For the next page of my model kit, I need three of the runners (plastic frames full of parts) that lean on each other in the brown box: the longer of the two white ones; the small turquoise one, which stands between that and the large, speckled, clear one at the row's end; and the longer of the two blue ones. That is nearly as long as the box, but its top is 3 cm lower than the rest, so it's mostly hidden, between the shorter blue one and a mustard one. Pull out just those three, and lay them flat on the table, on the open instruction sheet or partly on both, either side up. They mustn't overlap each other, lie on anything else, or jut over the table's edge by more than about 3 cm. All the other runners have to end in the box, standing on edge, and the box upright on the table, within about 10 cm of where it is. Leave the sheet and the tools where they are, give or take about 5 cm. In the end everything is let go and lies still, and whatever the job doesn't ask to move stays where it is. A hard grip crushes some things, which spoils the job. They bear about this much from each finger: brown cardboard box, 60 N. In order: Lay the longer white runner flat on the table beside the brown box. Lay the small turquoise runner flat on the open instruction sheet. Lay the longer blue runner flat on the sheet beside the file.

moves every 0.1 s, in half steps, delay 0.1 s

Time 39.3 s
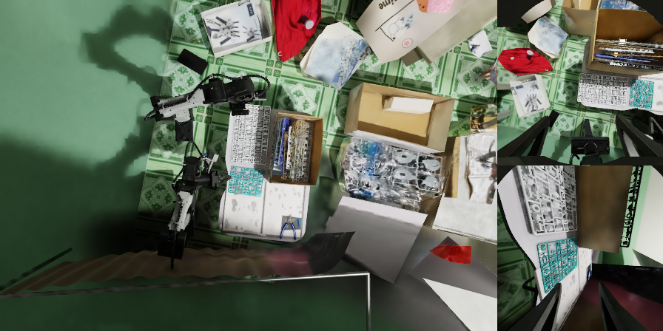C593 R499969231589545506545411493052 L518919309548588501501501400094

R498492496
R498490500
R498488500
R498488502
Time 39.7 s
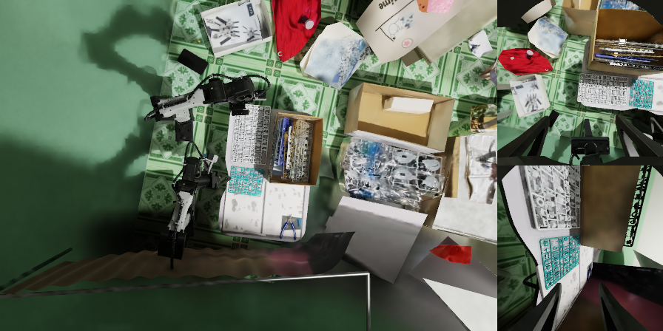C593 R498970230588547505547412495052 L518919309548588501501501400094

R500492502
hold
hold
hold
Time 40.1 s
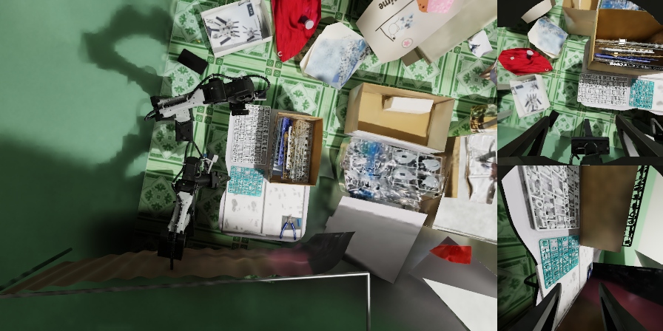C593 R498969230588548505548412495052 L518919309548588501501501400094

hold
hold
R537470518497504518482
R574442532494508538482
